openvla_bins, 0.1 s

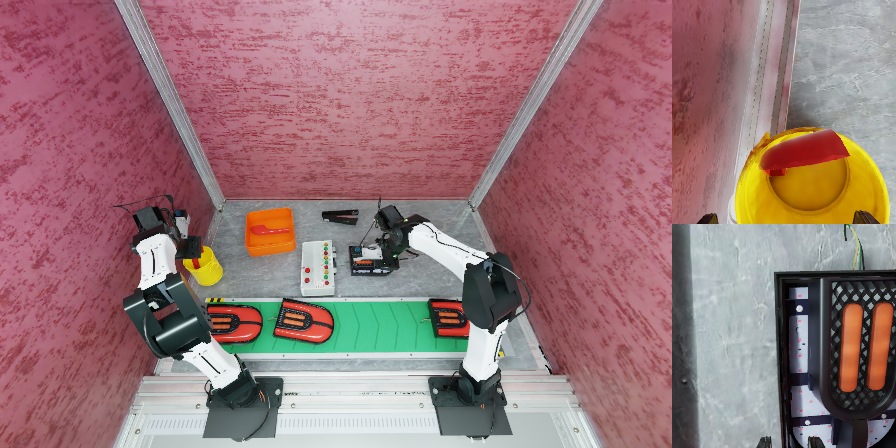R 137 136 912, -27 53 80, -5 -84 54, 16. L -472 83 870, -16 17 97, 98 -5 17, 61. Camera 892, 1 -64 -77

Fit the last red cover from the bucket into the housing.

128 128 128 128 128 128 45 128 128 127 129 128 128 171
